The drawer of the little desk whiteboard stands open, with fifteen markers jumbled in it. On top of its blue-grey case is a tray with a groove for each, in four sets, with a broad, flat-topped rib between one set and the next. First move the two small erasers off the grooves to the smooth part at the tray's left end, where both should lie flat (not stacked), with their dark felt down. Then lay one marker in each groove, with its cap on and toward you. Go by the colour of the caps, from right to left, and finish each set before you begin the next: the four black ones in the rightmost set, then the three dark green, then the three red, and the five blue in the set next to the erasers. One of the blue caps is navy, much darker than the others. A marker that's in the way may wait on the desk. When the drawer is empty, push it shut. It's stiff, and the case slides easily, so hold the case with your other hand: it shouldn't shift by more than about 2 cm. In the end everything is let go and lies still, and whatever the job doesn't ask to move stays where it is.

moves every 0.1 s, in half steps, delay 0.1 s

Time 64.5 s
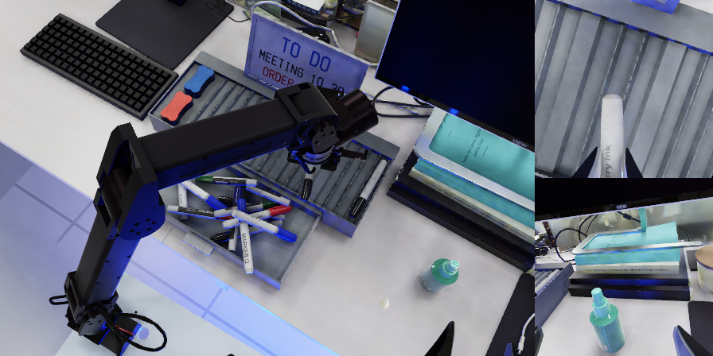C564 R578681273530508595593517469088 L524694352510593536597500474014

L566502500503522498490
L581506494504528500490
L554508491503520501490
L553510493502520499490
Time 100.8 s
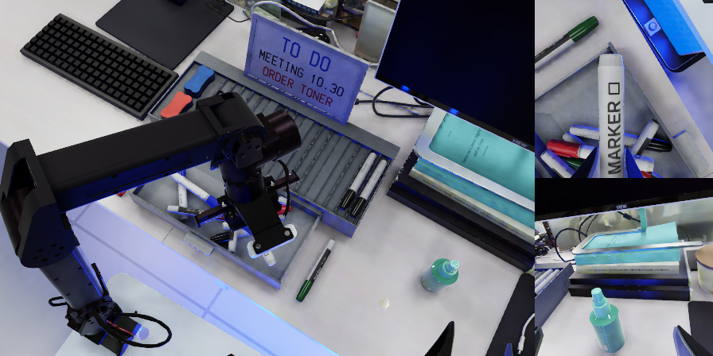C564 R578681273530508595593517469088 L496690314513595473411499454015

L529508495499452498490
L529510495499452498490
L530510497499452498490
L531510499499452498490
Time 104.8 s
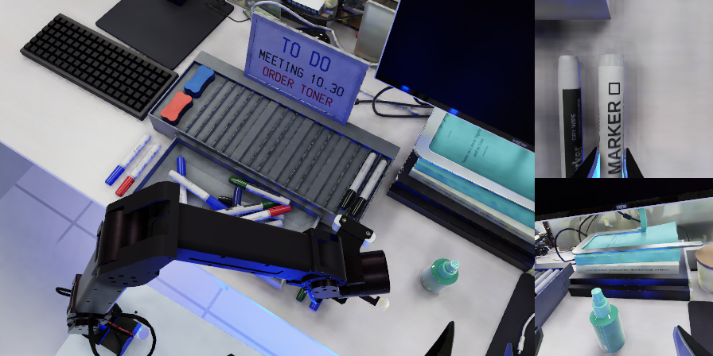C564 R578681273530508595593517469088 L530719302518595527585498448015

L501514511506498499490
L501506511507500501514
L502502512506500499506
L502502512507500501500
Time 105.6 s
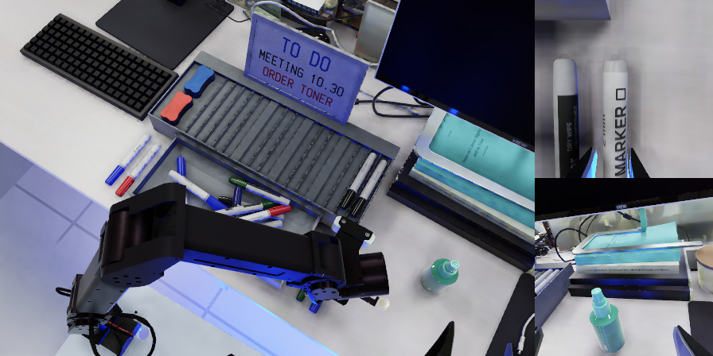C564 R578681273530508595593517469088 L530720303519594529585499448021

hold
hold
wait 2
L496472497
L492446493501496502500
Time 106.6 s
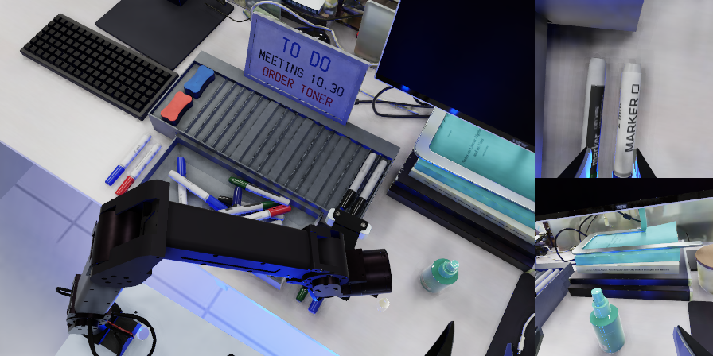C564 R578681273530508595593517469088 L527712304512594531593500463028

L470476521500454500500
L468480520498454501500
L470478521497452499500
L469478519499452498500
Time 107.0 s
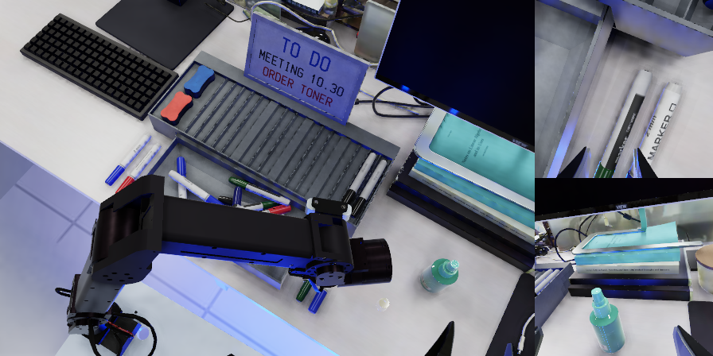C564 R578681273530508595593517469088 L522709308503594533600500490029

L469480519499454498500
L469480519498454501500
L469476519497454499500
L469480517497454499500
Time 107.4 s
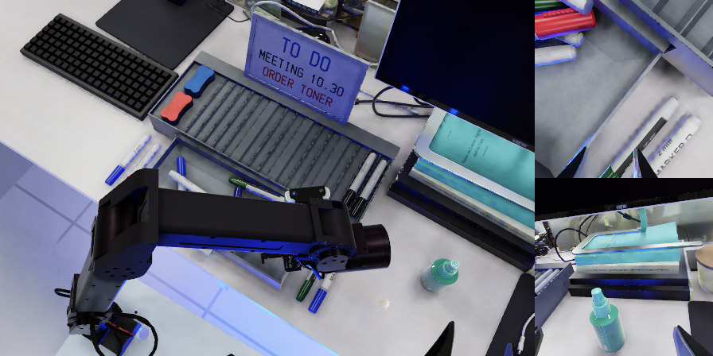C564 R578681273530508595593517469088 L518705312495594533598499518029

L467482514497454502500
L469480515496454500500
L468482513496454500500
L466486512497454502500
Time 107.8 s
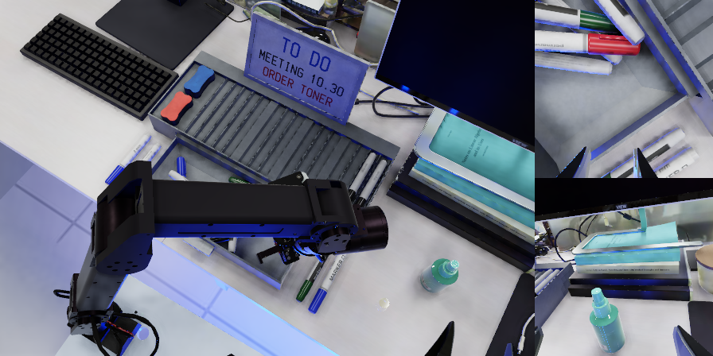C564 R578681273530508595593517469088 L513702316487594530589498545029

L467486511496454500500
L468488513496454500500
L468490513496452500500
L469490510496452500500
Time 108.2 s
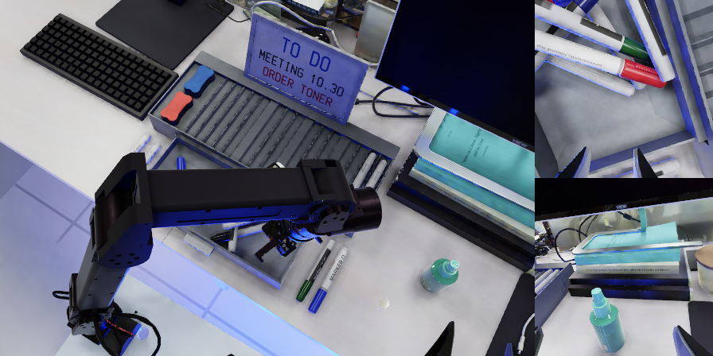C564 R578681273530508595593517469088 L508700320480595525573498568029

L469490510496454500500
L469492510496454500500
L467492511497454502500
L469490510496454500500
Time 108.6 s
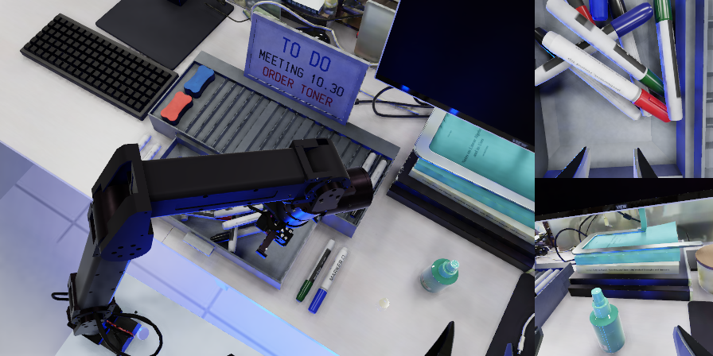C564 R578681273530508595593517469088 L503699323475595518551498586029

L469490510496454500500
L469490510496454500500
L469488510496454500500
L469488510496454500500
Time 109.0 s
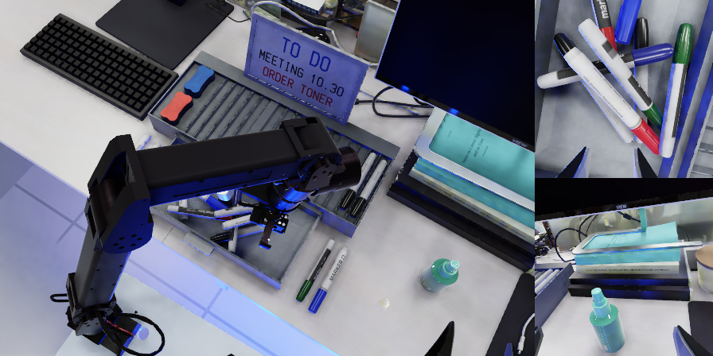C564 R578681273530508595593517469088 L498698327471595509525498597029

L471488509496454497500
L470486508496454497500
L472486507496456497500
L472488504496462500500
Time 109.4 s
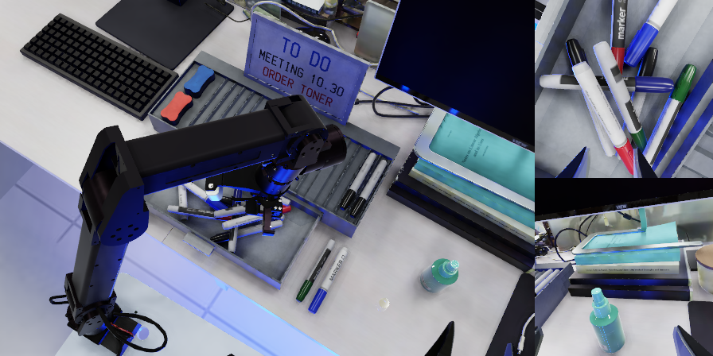C564 R578681273530508595593517469088 L495697330471596503501498600029

L479490500496470500500
L483490498496474500500
L483490498496476500500
L484490500496476500500
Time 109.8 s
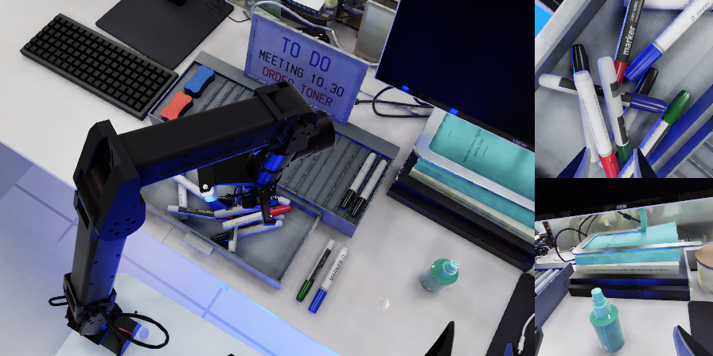C564 R578681273530508595593517469088 L491696333471596497481497598029

L486490499497478499500
L487490498497480499500
L490490494496488500500
L492494490496494500500
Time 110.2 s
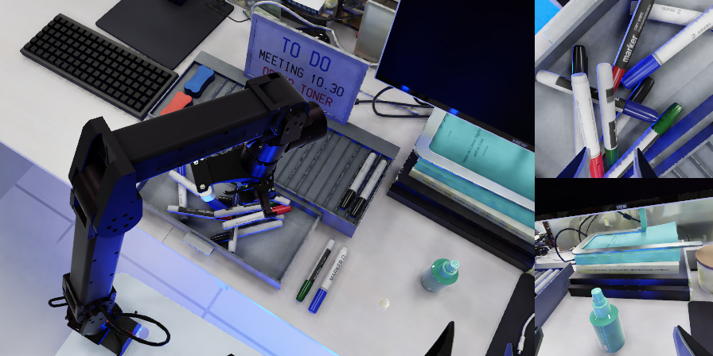C564 R578681273530508595593517469088 L489696334472596494470497595029

L496494489
L497494490
L497494490
L497494490
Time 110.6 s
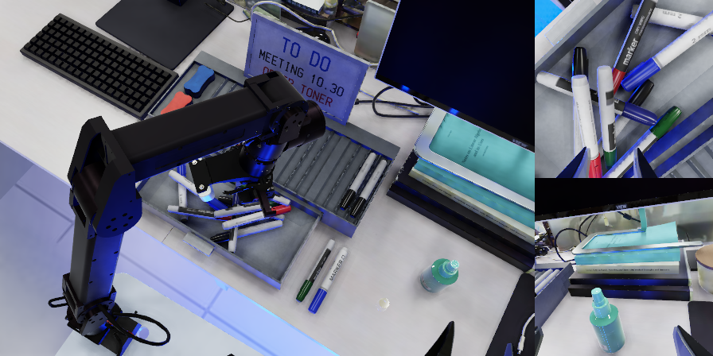C564 R578681273530508595593517469088 L489695334472596494469497595029

L498494492
L497498495
hold
hold
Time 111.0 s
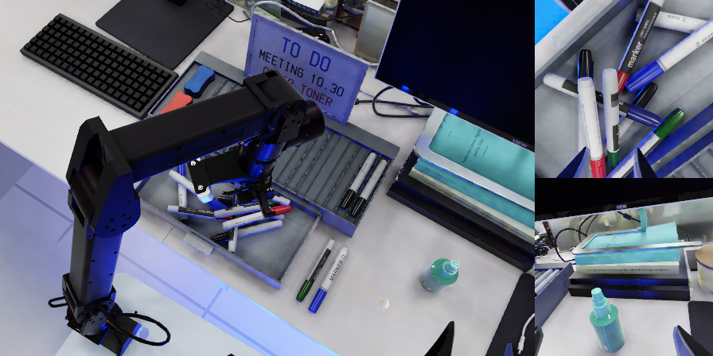C564 R578681273530508595593517469088 L489695333472596492469499595029

hold
L485516494495500507500
L472532490493500516500
L466548489494500517500
L467558491496500514500
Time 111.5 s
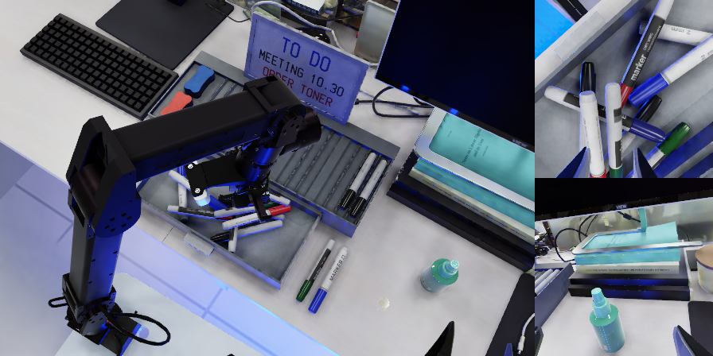C564 R578681273530508595593517469088 L485698331467594489469500595029

L477552499499500507500
L486540503
L491530505
L493524504
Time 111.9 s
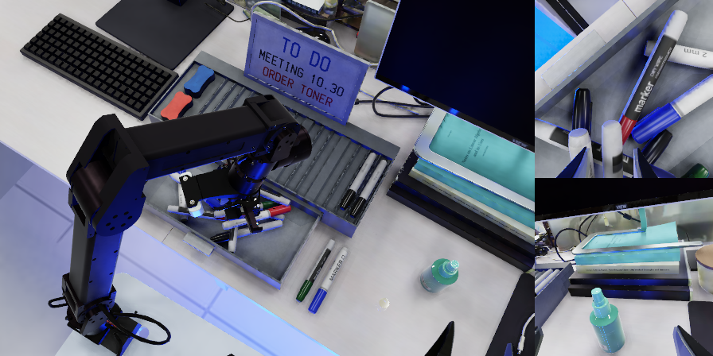C564 R578681273530508595593517469088 L481707329462592487468501595029

L497514506503500498478
L498506505503500498478
L500502504503502501488
L500500504503502501494
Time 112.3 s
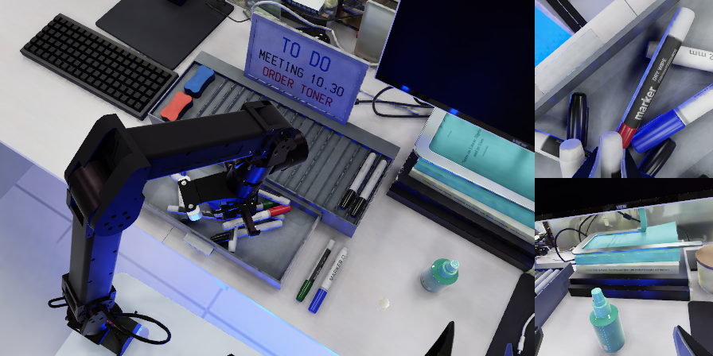C564 R578681273530508595593517469088 L480709329463592487468500595013

L500500504503502501494
L500500504501500502494
L491496500
L480494497
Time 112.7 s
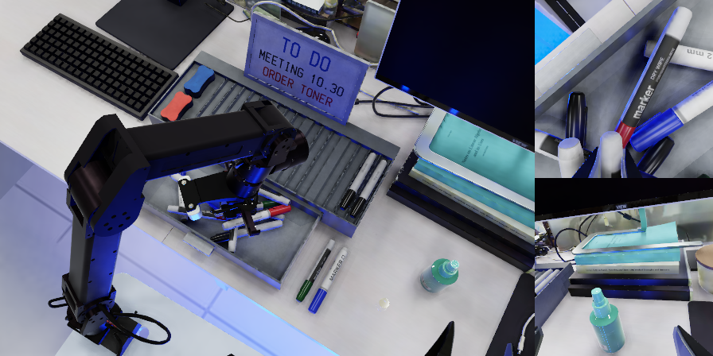C564 R578681273530508595593517469088 L480709329463592488468500595013

L474486494
L476480493
L484462495
L489446497
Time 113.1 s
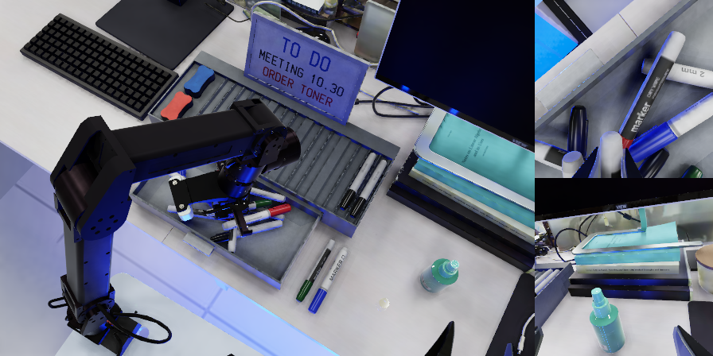C564 R578681273530508595593517469088 L476705328463592488467499595013

L490428506502510495490
L483420510502520492490
L478432514501526490490
L478450514501526490490
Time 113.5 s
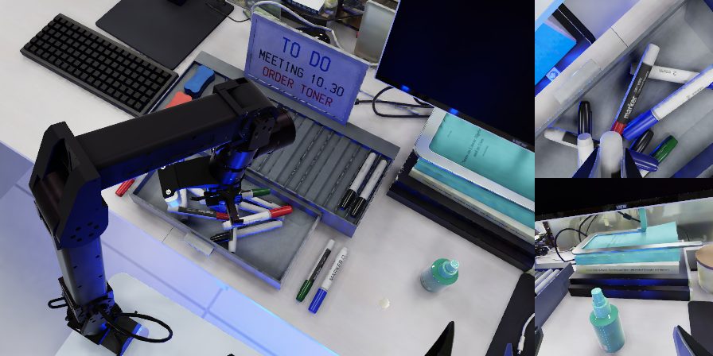C564 R578681273530508595593517469088 L475691330468594493476499597013

L487474509499518494490
L494490506499510498490
L498500501
hold
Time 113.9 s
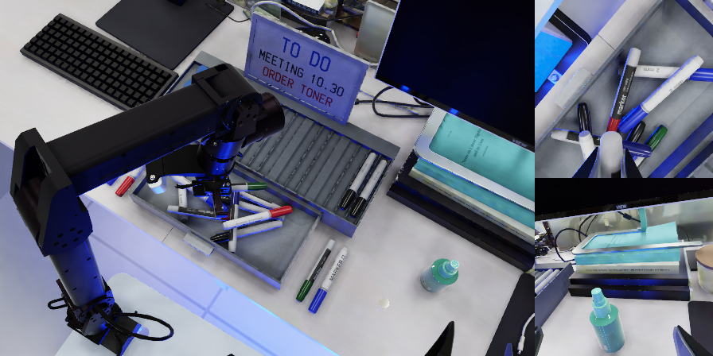C564 R578681273530508595593517469088 L473688331470595495483499598013

hold
L492502507500510500490
L485504515502520499490
L478506526501534497490
L475508532503542496490
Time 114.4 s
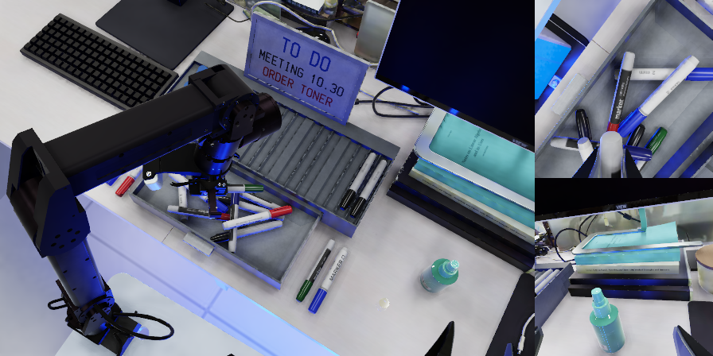C564 R578681273530508595593517469088 L470689333470595498493500600013

L473510533502546495490
L474508535502548495490
L475508537502548495490
L473508538503548496490
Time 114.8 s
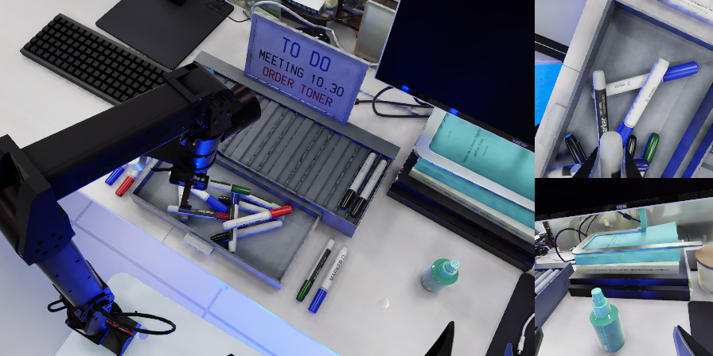C564 R578681273530508595593517469088 L464691339473596505521500598013

L473508538501548497490
L475508537501548497490
L474508535500550496490
L475508537500550496490
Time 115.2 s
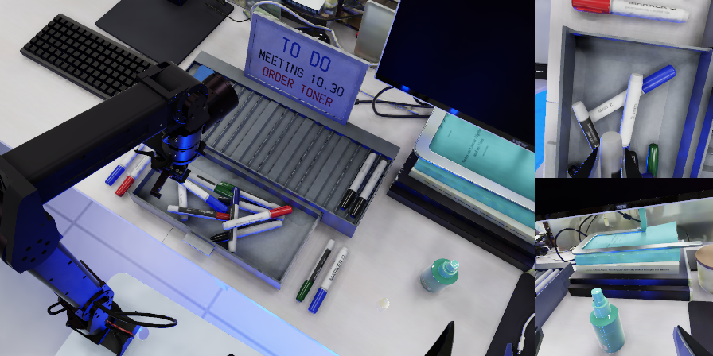C564 R578681273530508595593517469088 L459692345478597511547501588013

L476508536500550496490
L476508536500548496490
L476506536500548496490
L476508536500548496490
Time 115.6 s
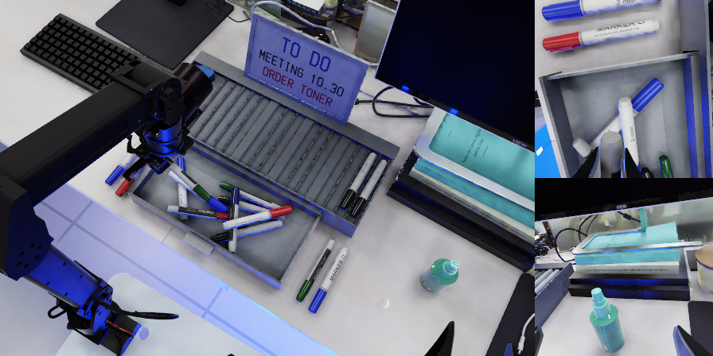C564 R578681273530508595593517469088 L453694350483597514567501574013

L479508537500550496490
L479508537500550496490
L477506538500550496490
L476508536498550497490
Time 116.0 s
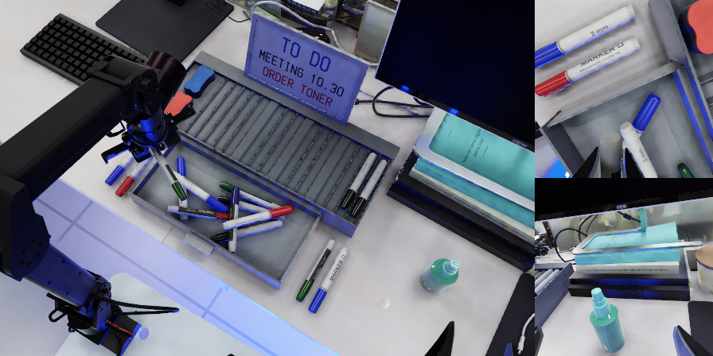C564 R578681273530508595593517469088 L447695356490598516587501549013

L476510536498550497490
L477508538498550497490
L478506539501548497490
L478506539501548497490
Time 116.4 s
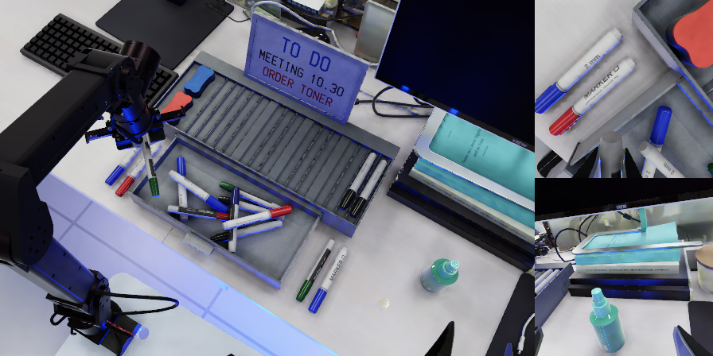C564 R578681273530508595593517469088 L441697361496599514598501522013

L477506540499550498490
L477506540499550498490
L476506539499550498490
L476506536499548498490
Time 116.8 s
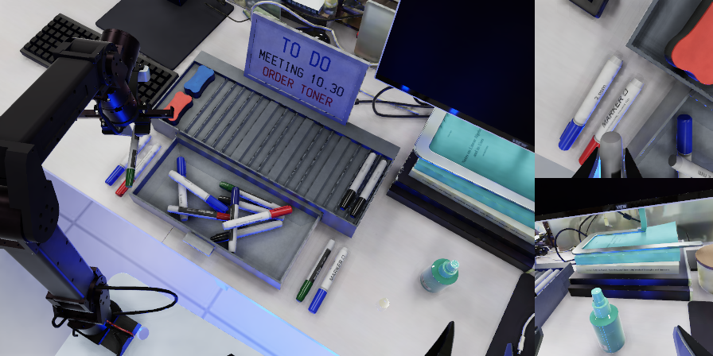C564 R578681273530508595593517469088 L436699367500599512600501494013

L476506536500548500490
L475508534500548500490
L475510534498548501490
L474512535497548499490
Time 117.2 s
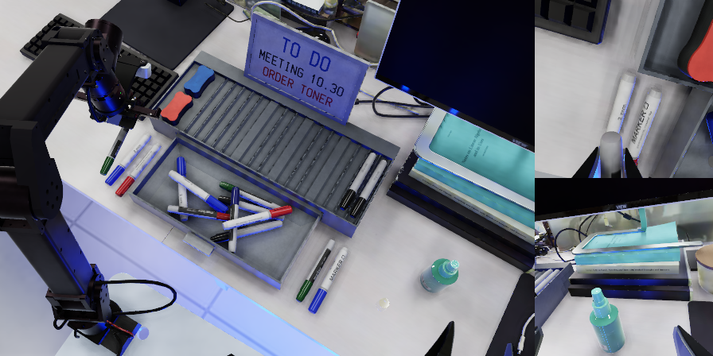C564 R578681273530508595593517469088 L430701373502600509594501466013

L483536528499538498490
L490554519501526497490
L498558517503518498490
L501534518505510497490
